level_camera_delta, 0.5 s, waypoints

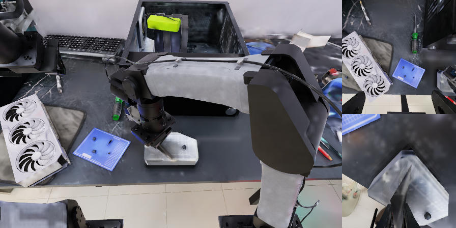R -36 476 283, 4 100 -2, 68 -1 73, 17. L -280 261 333, -2 89 46, 100 -2 6, 92. Camera 564, 1 77 63, 100 -1 0

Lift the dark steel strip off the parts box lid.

R495487504502500504483 L500500500
